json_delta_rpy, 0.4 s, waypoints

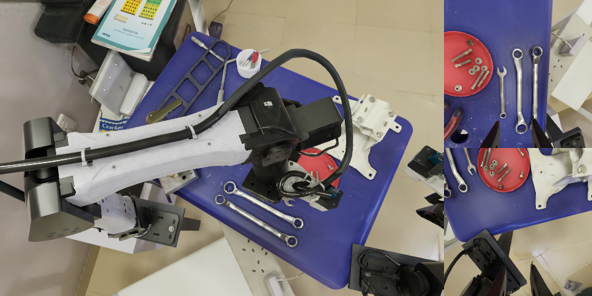R 131 -246 184, 15 22 -96, 83 -55 1, 23. L 120 1 134, -23 -20 -95, -94 32 16, 31. Camera 33 35 664, 27 16 -95, 20 -97 -10

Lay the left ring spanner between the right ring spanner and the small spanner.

{"right": {"position": {"x": -0.1, "y": 0.0, "z": 0.0}, "rotation": {"roll": 0.0, "pitch": -0.1, "yaw": 0.0}, "grip": 0.26}, "left": {"position": {"x": 1.6, "y": -0.8, "z": 5.0}, "rotation": {"roll": -0.8, "pitch": 0.0, "yaw": 0.3}, "grip": 0.35}}
